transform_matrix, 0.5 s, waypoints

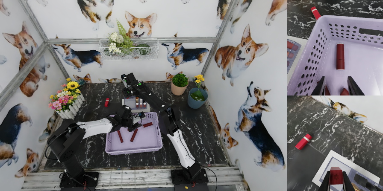R 518 56 157, 55 39 -74, 57 -82 -2, 20. L 309 -31 78, 32 -66 -67, -94 -32 -13, 36. Camera -129 -44 889, 64 -2 -77, -3 -100 0
right matrix: 0.613 0.571 0.546 0.518 0.413 -0.821 0.394 0.056 0.673 -0.016 -0.739 0.157; gripper: 0.020
left matrix: 0.131 -0.938 0.322 0.309 -0.675 -0.322 -0.664 -0.031 0.726 -0.131 -0.675 0.078; gripper: 0.036

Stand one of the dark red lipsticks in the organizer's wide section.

right matrix: 0.615 0.558 0.558 0.524 0.414 -0.830 0.373 0.055 0.671 0.001 -0.741 0.148; gripper: 0.008
left matrix: 0.139 -0.945 0.297 0.306 -0.696 -0.307 -0.649 -0.037 0.704 -0.117 -0.700 0.069
